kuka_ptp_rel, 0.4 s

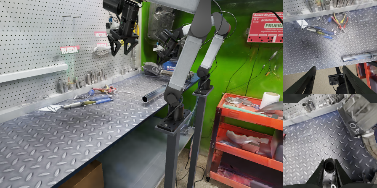R joints 2 73 53 -36 1 15, 328 -221 137, 55 1 -83, -20 -97 -14, 28. L joints 20 73 88 -84 12 27, 247 282 267, 41 -7 -91, -17 -99 0, 65. Camera -231 826 352, 53 -77 -36, -83 -56 0

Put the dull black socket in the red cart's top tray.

R: PTP_REL {A1 -21.47, A2 -9.53, A3 0.19, A4 -21.10, A5 -5.56, A6 -8.66}
R: GRIP(16.4)
L: GRIP(65.0)
